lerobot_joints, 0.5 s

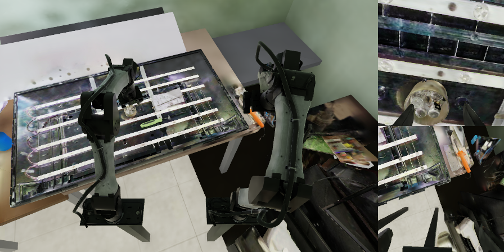R joints -12 78 99 -86 -5 -12, 273 -274 296, 43 0 -90, 2 -100 1, 92. L joints -3 129 107 -60 -5 -31, 472 216 45, 15 8 -98, 46 -89 0, 53. Camera -171 -22 881, 53 -3 -85, -1 -100 2
{"right_j1.pos": -12.4, "right_j2.pos": 78.3, "right_j3.pos": 98.8, "right_j4.pos": -85.8, "right_j5.pos": -4.7, "right_j6.pos": -12.2, "right_grip.pos": 100, "left_j1.pos": -3.5, "left_j2.pos": 129.4, "left_j3.pos": 107.4, "left_j4.pos": -60.0, "left_j5.pos": -4.9, "left_j6.pos": -30.8, "left_grip.pos": 58}

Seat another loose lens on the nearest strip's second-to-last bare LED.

{"right_j1.pos": -12.4, "right_j2.pos": 78.3, "right_j3.pos": 98.8, "right_j4.pos": -85.8, "right_j5.pos": -4.7, "right_j6.pos": -12.2, "right_grip.pos": 100, "left_j1.pos": -3.5, "left_j2.pos": 130.3, "left_j3.pos": 106.5, "left_j4.pos": -59.6, "left_j5.pos": -4.2, "left_j6.pos": -31.0, "left_grip.pos": 59}
